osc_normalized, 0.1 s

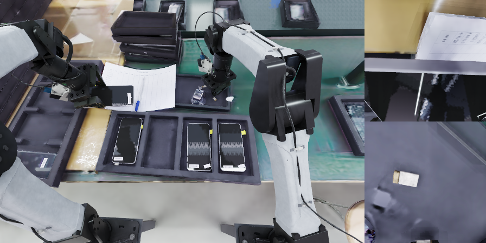R 468 -93 23, 0 -1 -100, 55 -84 1, 14. L 381 287 112, 22 -26 -94, 97 17 18, 76. Camera 50 2 551, 48 4 -88, 4 -100 -3

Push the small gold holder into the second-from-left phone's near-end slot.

[0.005, -0.001, 0.002, 0.003, 0.002, -0.007, 0.86, 0.000, 0.000, 0.000, 0.000, 0.000, 0.000, -0.29]
